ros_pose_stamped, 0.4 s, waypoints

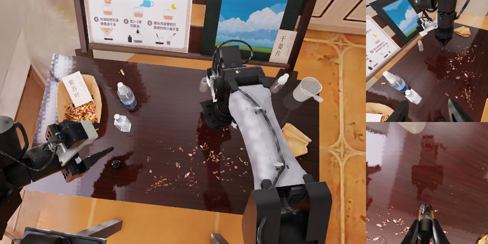R 377 -127 51, -1 1 -100, 38 -92 -1, 18. L 263 126 201, 55 -66 -51, -80 -60 -9, 53. Camera 179 -53 760, 24 3 -97, 14 -99 0
right_pose: {position: {x: 0.3773, y: -0.1273, z: 0.0515}, orientation: {x: -0.981, y: -0.196, z: 0.003, w: 0.005}}
right_gripper: {position: 0.0183}
left_pose: {position: {x: 0.2628, y: 0.1262, z: 0.2011}, orientation: {x: 0.766, y: -0.409, z: 0.460, w: 0.188}}
left_gripper: {position: 0.0528}

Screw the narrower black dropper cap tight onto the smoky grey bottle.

right_pose: {position: {x: 0.3683, y: -0.0992, z: 0.1164}, orientation: {x: -0.979, y: -0.196, z: -0.033, w: 0.051}}
right_gripper: {position: 0.0135}
left_pose: {position: {x: 0.2768, y: 0.0965, z: 0.2079}, orientation: {x: 0.658, y: -0.438, z: 0.579, w: 0.199}}
left_gripper: {position: 0.0531}
